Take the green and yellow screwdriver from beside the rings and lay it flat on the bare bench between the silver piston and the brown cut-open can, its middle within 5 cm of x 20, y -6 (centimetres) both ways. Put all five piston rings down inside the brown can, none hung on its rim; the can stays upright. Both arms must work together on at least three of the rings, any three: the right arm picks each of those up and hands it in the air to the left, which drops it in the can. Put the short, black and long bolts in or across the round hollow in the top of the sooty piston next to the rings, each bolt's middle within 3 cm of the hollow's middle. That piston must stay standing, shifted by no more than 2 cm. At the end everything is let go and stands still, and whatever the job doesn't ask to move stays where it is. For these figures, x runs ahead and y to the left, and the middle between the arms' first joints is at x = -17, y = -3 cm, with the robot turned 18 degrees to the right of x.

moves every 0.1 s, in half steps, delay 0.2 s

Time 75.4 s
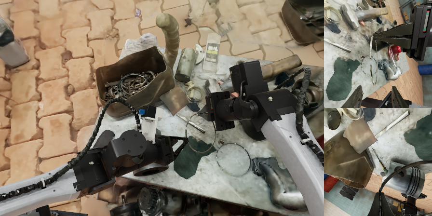C563 R527646316452582530516542411004 L512644296581540542555424466043

R500496500
hold
hold
L516500509501502497500
L531502518502502495500
L541514522501502497491
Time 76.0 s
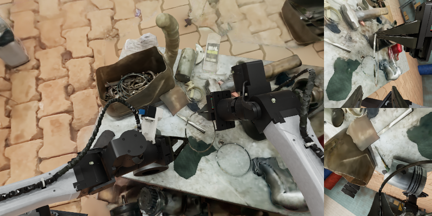C563 R527645316451582531516543411004 L513645296581540542555424466043

L544518523500500500491
L531500518501500497482
L520486513502500495487
L511478506503502492470
L511476506503502492477
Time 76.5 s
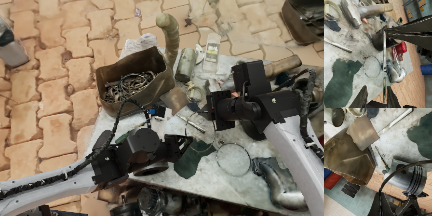C563 R527645316451582531516543411004 L517651299580543542557425467023

L505486507501500497492
R501504497 L502494506
R501504497497500499523 L502494506
R501504497497500499523 L502494506
R504506488493498499517 L502494506
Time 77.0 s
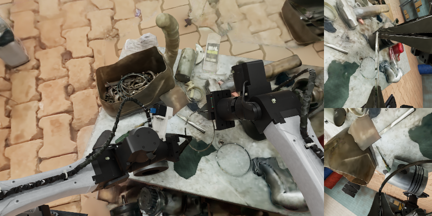C563 R527644317451581532516544412008 L519648299582540541555424466002

R504506479491496499500
R516484476496496500500 L499504498
R529460476 L499504498
R525450481503496501500 L488514496496502510499
R522450489507496501500 L475522497490506519499
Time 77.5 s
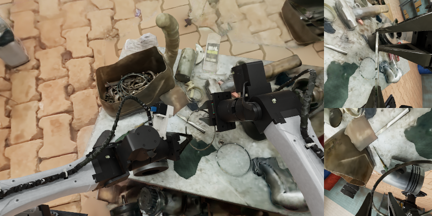C563 R528644315451582529517541410025 L519648299582540540554424465002

R510476483512474493500 L450492520487504520499
R509502475518450486500 L429454543488504518499
R522532463522422474500 L414410560490502513499
R536556455527400465500 L408382560490504508499
R545578450526386457500 L409384558492508507499
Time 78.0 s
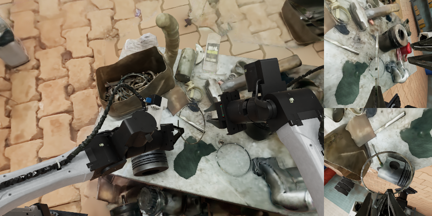C563 R531640310451583526533546417025 L509645309576551541563428472002

R550596448523380454500 L409402553491512510499
R552606451521376451500 L399452553484512515499
R557608454522376448500 L392496558478512522499
R558606456522374448500 L384538566472510526499
R559602459524374447500 L382556566468510528499
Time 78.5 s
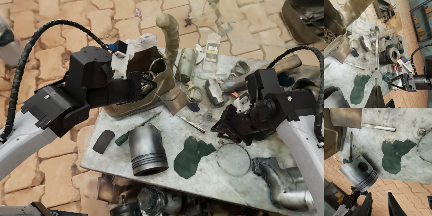C563 R540655300463593508589538473025 L486621333572553545567430476002

R561598463524374447500 L393536582480506519499
R556592467527372448500 L407512595493502509499
R549582472529380454500 L446528575503504501499
R542576475531388458500 L477554550506506498499
R531572470520416468500 L503592512499508496499
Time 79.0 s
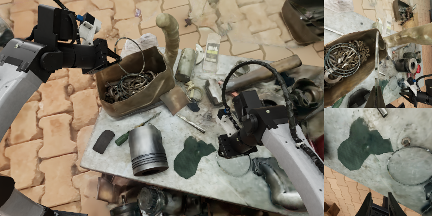C563 R548673289486599500591513539025 L464625355562563546576436485002

R523570465506442478500 L518612497494510496499
R516546481503468486500 L517602489492508497499
R509524496503482492500 L516576485494508496499
R505506507505490496500 L515540490500508496499
R503502507503494497500 L515522488500508496498
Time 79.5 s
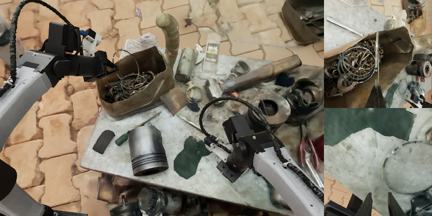C563 R551685281499600501572500569025 L461647355561568542577437489002

R503502501 L515510488500508494498
L515506488500506494498
L515506488498506494498
L512506487499506496498
L512506487499506496498
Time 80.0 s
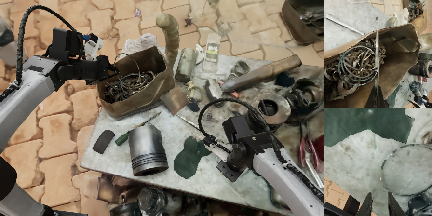C563 R551685282499600503571499570025 L462648356561567542577437488002

L512506487499506496498
L512504487499506496498
L511500489
L508494493
L507494495
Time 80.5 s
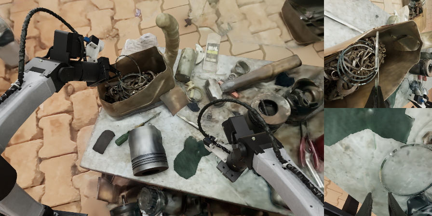C563 R552685282499600503571498571025 L463649355563567540576436487002

L503496497
L499496498
L499496498
L497496499
L497496499
L497496499
L497494499
L497496499
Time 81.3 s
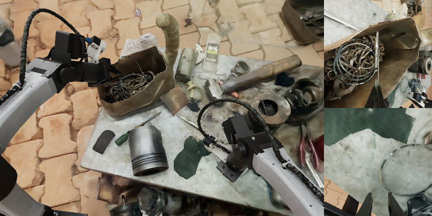C563 R552685282500600502571499571025 L464649354564566539575436486002

L498496501
hold
hold
hold
R500504511504498500500 L498500501498498501528
